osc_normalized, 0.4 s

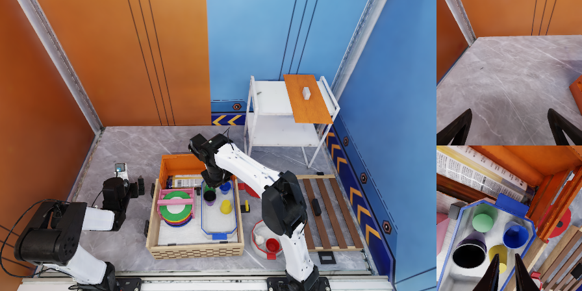R 326 -57 143, 17 -11 -98, 45 -87 18, 19. L 383 320 82, 90 16 -41, 13 -99 -9, 97. Camera -140 -52 891, 65 0 -76, -1 -100 -1

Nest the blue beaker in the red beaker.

[0.013, 0.018, -0.133, -0.057, 0.066, 0.008, 0.59, 0.000, 0.000, 0.000, 0.000, 0.000, 0.000, -0.99]
